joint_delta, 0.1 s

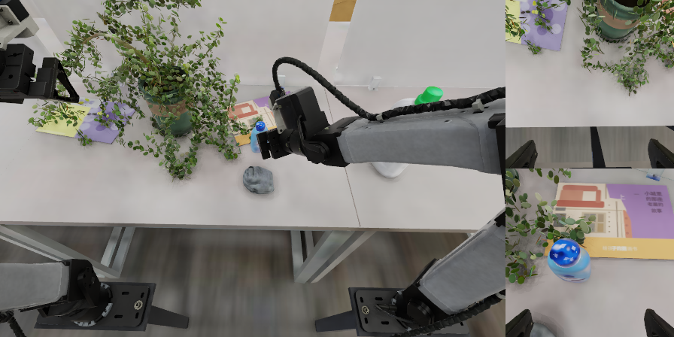R joints 38 99 56 0 12 9, 381 -59 105, 69 27 -67, 39 -92 3, 92. L joints 13 77 97 -85 7 11, 272 352 311, 44 -2 -90, 1 -100 2, 93. Camera -47 -2 566, 58 1 -82, 2 -100 0

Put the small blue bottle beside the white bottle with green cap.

R517562532543493504501
